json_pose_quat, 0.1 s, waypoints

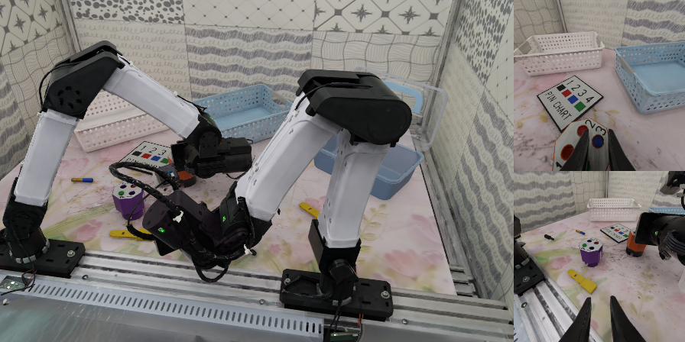R 48 22 123, 70 64 -32, 67 -74 0, 22. L 313 64 101, 81 48 -33, 51 -86 -1, 21. Camera -486 -237 638, 80 13 -59, 16 -99 0
{"right": {"position": [0.048, 0.022, 0.123], "rotation": [0.211, -0.757, -0.290, -0.546], "gripper": 0.022}, "left": {"position": [0.313, 0.064, 0.101], "rotation": [0.157, -0.788, -0.209, -0.558], "gripper": 0.021}}

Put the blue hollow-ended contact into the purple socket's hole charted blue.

{"right": {"position": [0.048, 0.022, 0.122], "rotation": [0.206, -0.759, -0.291, -0.545], "gripper": 0.023}, "left": {"position": [0.313, 0.065, 0.110], "rotation": [0.158, -0.790, -0.209, -0.554], "gripper": 0.023}}
